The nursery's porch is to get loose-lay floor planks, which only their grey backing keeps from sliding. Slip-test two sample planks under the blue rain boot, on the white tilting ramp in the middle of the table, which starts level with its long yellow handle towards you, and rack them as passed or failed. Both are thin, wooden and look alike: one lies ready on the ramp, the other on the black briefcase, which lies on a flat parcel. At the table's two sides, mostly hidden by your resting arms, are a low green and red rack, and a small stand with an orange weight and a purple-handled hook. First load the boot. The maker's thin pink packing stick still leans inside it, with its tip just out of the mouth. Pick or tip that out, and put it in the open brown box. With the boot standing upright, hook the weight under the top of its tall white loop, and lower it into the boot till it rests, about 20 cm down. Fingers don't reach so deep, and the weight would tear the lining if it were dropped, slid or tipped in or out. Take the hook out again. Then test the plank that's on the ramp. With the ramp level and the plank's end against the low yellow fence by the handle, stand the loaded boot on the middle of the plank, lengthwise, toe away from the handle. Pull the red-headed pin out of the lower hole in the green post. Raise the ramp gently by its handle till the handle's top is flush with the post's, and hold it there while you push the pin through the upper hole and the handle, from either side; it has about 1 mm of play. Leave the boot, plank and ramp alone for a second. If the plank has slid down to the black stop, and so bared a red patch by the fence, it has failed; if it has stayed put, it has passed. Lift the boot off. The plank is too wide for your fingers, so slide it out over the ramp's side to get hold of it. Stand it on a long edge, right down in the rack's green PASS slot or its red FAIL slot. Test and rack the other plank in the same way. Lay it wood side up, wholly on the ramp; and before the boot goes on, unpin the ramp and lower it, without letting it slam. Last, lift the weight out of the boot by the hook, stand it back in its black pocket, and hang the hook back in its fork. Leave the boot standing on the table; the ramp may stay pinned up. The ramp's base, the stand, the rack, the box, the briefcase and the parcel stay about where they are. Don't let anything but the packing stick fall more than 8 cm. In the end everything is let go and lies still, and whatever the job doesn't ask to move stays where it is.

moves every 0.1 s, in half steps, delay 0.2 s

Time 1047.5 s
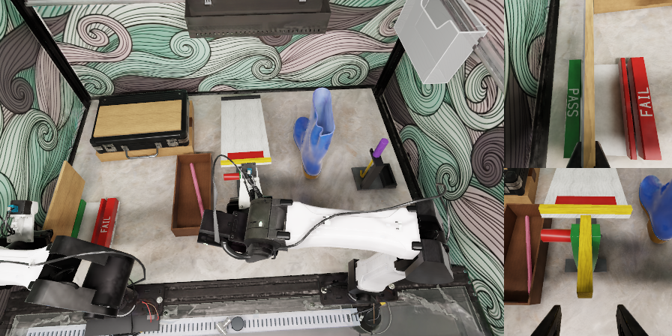C558 R497661329496568573600498507045 L371679317492570571600508503008

L494512494493500508494
L496512493492500507494
L496514493494500506494
L493516492492500502494
L493518492493500499494
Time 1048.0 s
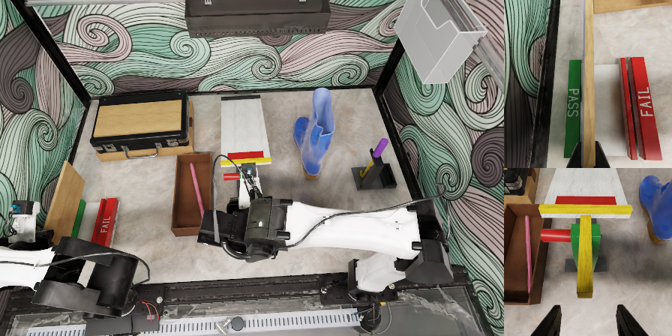C558 R497661329496568573600498507045 L371679317490570571599510503008

L489520493493500495494
L483522491491500492494
L480524493491500489494
L478526494490502487494
L480532493488502491494
L483538494486502492494
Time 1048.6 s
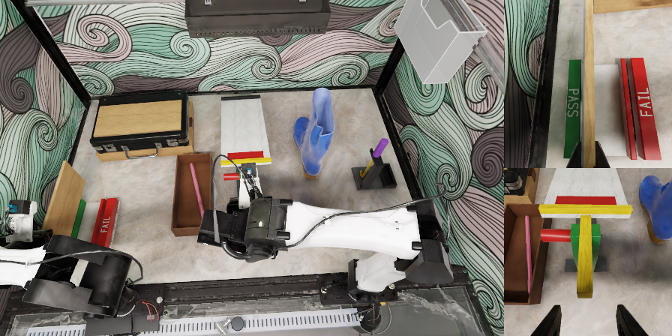C558 R497661329496568573600498507045 L370679317493571571600506503008

L484540493485502494494
L500500500500500500494
L500500500500500500494
hold
L500506500
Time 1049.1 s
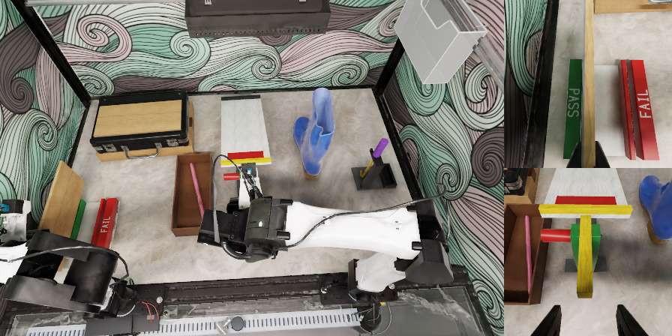C558 R497661329496568573600498507045 L369679317497571570600501504008

L500502496500502509494
L500498491505502520494
L500500491506502522494
L498502492506504522494
L493506495500504516494
L489512497500504512494
L487516498497504511494
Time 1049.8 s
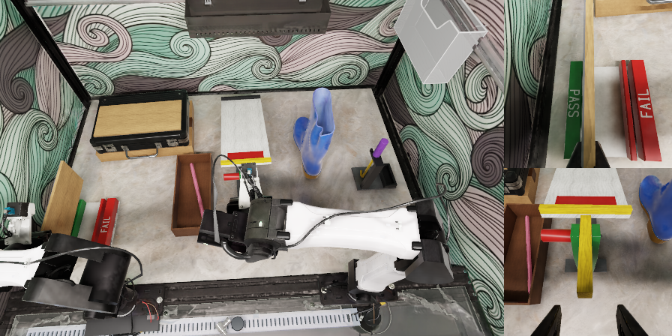C558 R497661329496568573600498507045 L370679316492568573600507504008

L487520498497502511494
L488522495496502509494
L488522495495502507494
L490522494494502506494
L493520495495502507494
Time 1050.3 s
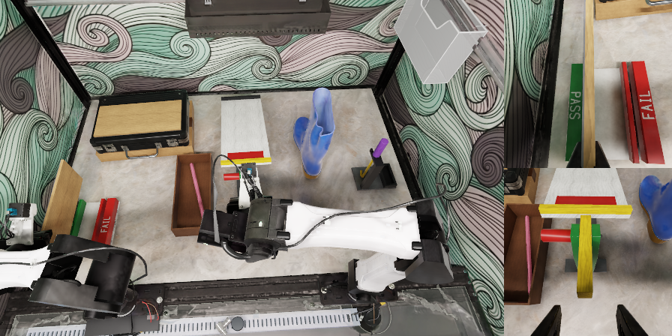C558 R497661329496568573600498507045 L371679317490567574599510504008

L494522494495502507494
L497522495494502506494
L495526496495502503494
L495526496494502501494
L490528494494502497494
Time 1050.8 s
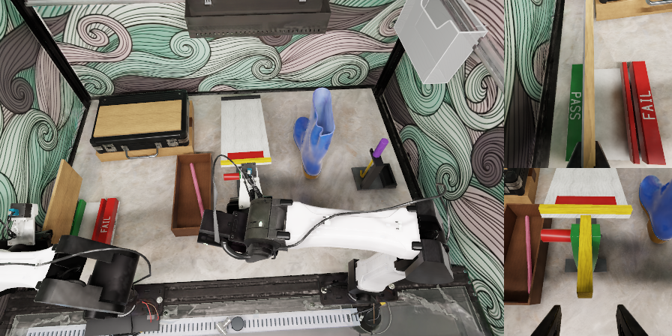C558 R497661329496568573600498507045 L371679317489566574599511504008

L485532494492502493494
L481536495490502487494
L500500500500500500494
L500500500500500500494
L503504501
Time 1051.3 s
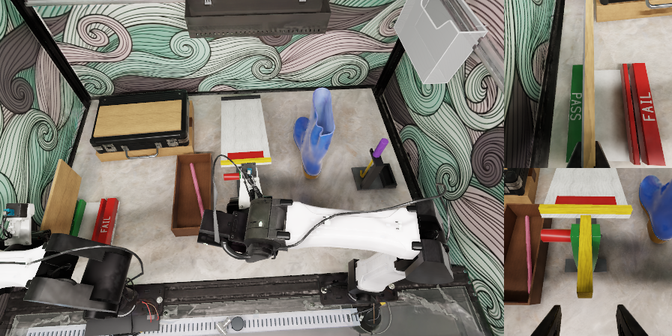C558 R497661329496568573600498507045 L369679317492566575600507505008

L500506500
L500506500
L492500498496502493494
L485494497495502487494
L479490496493504483494
L477484492489504485494
L486490492491504492494
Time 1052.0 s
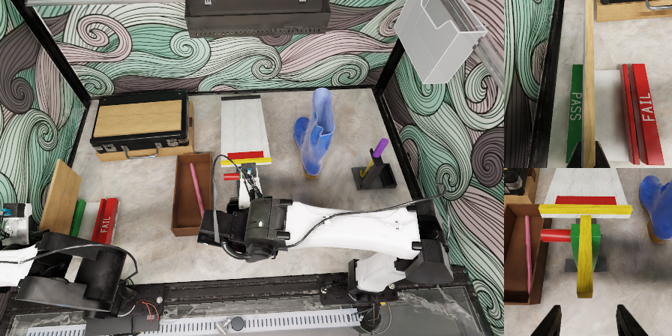C558 R497661329496568573600498507045 L369679317494567574600503505008

L489494493490504499494
L496502493492504502494
L496504493493502504494
L494502494493502504494
L494502494493502504494
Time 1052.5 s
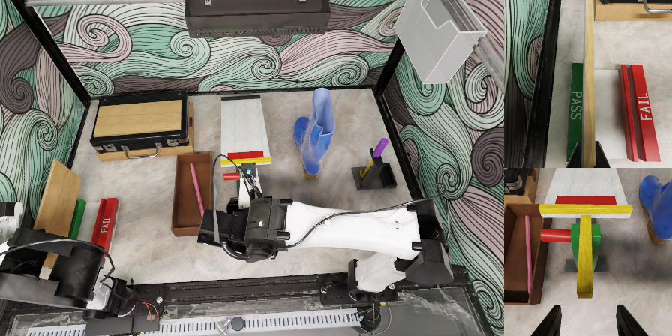C558 R497661329496568573600498507045 L367678317500568574600496504008

L496502493493502504494
L496502493493502504494
L496502493493502504494
L494502494493502504494
L495500496
L495498498
L496494500
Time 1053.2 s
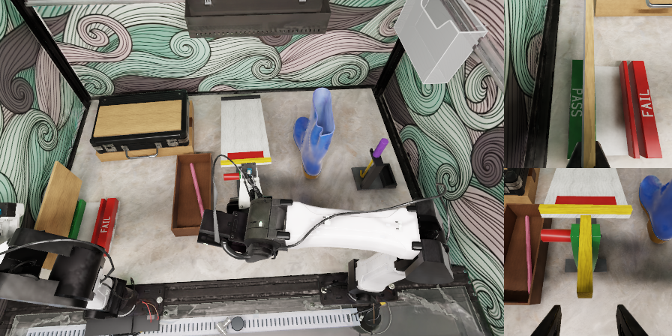C558 R497661329496568573600498507045 L366680316500570572600498503008

L496494500
L498496501
hold
hold
hold
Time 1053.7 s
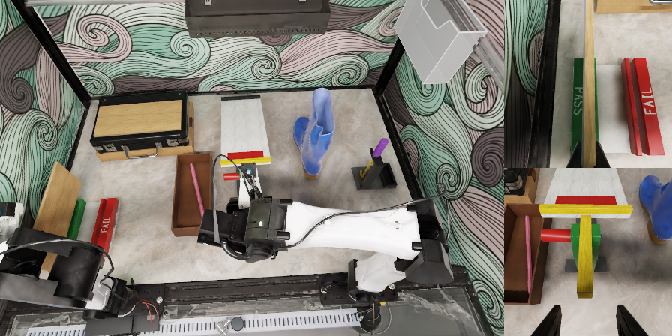C558 R497661329496568573600498507045 L366679316499570571600499502008

L503498501
L506498499501498502494
L509498500
L511498499
L511500499
L511504499
L511506499
L511506499
L508504498
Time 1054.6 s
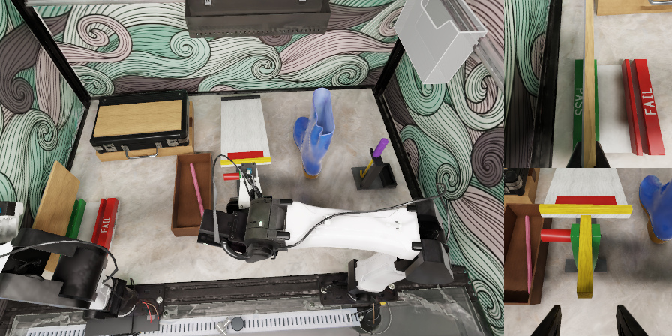C558 R497661329496568573600498507045 L366678316498570571600501502008

L504502500
hold
hold
hold
hold
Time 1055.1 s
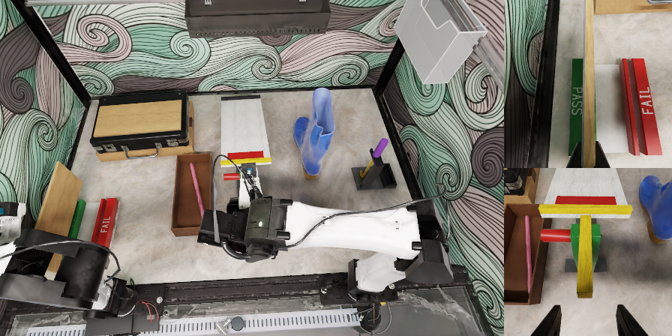C558 R497661329496568573600498507045 L367679316498570571600500502008

hold
L500502500501498502494
L500506500
L500508500
L497506499503498501494
L497510499
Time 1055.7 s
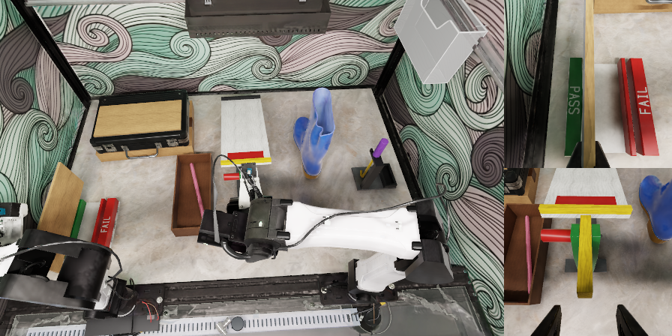C558 R497661329496568573600498507045 L368679316498570571600499503008

L497512499
L497516499
L497520499
L497524499
L498530501499500498494
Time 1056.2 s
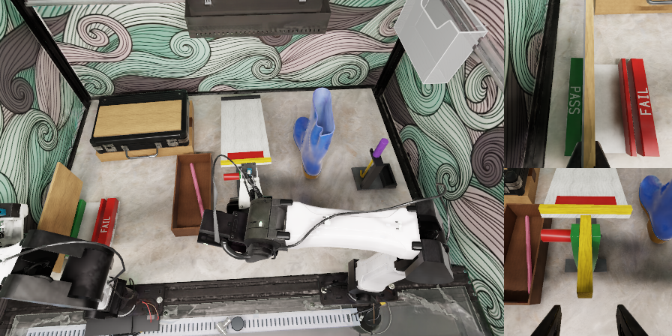C558 R497661329496568573600498507045 L368679316497570572600500504008

L500500500500500500494
L500500500
hold
hold
L496502500499502498494
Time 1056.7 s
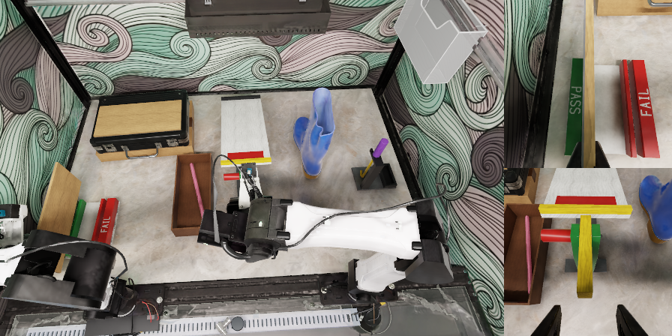C558 R497661329496568573600498507045 L368679315496569572600500506008

L494504501500504496494
L491504500501504493494
L489504501501506493494
L493504499500506496494
L496504500
L496504500
L496504500
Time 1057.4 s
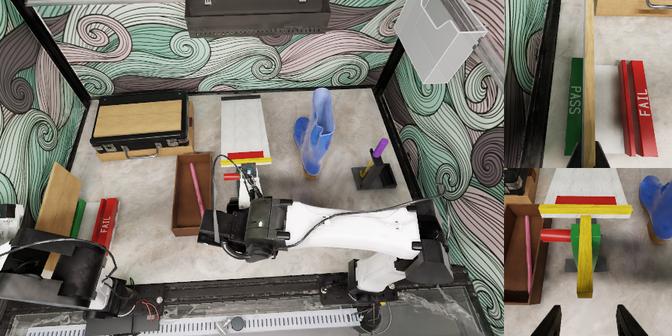C558 R497661329496568573600498507045 L367679315499569572600495505008

L493504499
L493506499
L493506499
L496506500
L494506501
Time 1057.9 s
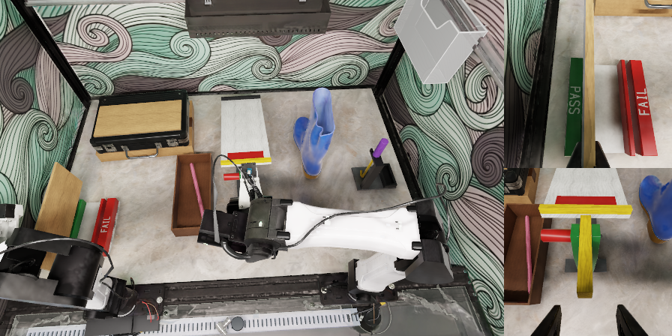C558 R497661329496568573600498507045 L367679315501569572600495504008

L494506501
L493506499
L491508500
L491508500
L491508500
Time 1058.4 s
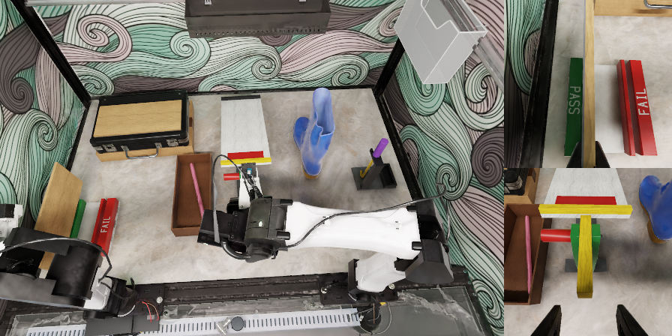C558 R497661329496568573600498507045 L367679315501569572600494504008

L491508500
L489508501
L491508500
L491508500
L491512500
L493516499
L493520499499500507494
L494522501499500507494
L496526500499502510494
L496530500498500508494
L500500500500500500494
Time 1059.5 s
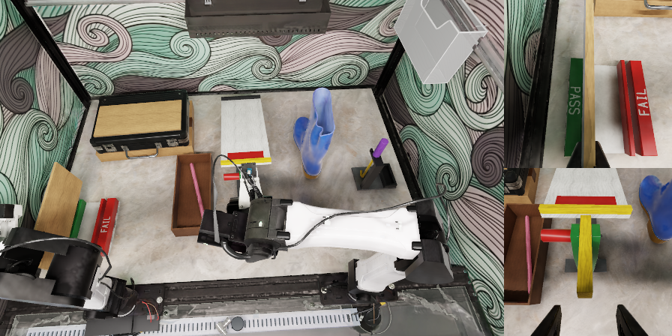C558 R497661329496568573600498507045 L367679316501569572600494504008

L500500500
hold
hold
hold
hold
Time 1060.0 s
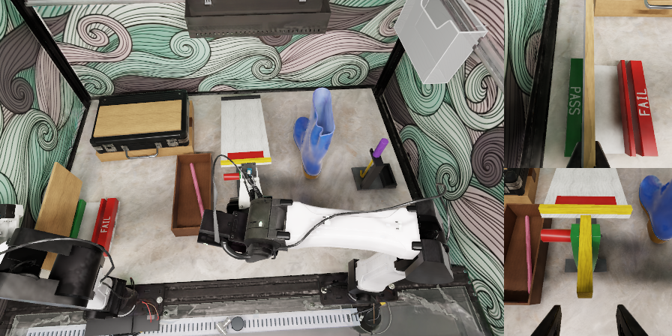C558 R497661329496568573600498507045 L367679316500569572600495504008

L496500500
L496500500
L496500500
L496500500
L495500498
L493500499
L493500499
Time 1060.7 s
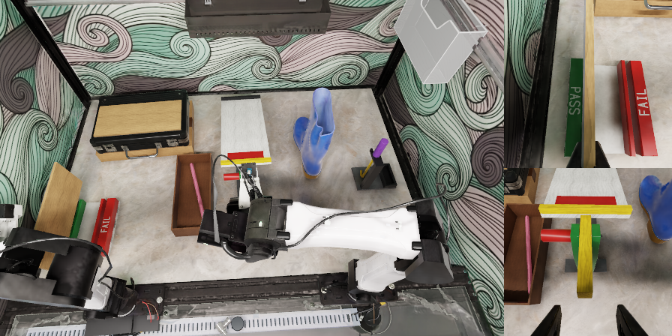C558 R497661329496568573600498507045 L367679316501569572600494504008

L493500499
L493500499
L491500500
L491500500
L488500500
